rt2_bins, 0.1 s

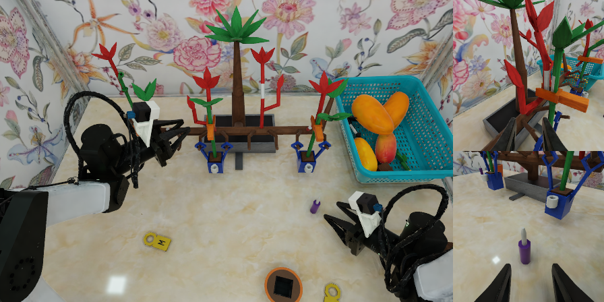R 296 -217 53, 70 66 -27, 68 -73 0, 39. L 436 148 206, 62 -79 0, -79 -62 1, 29. Camera -2 -1 710, 59 7 -80, 4 -100 -5

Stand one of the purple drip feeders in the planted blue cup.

0 128 128 128 128 127 128 146 128 128 128 128 128 128 173
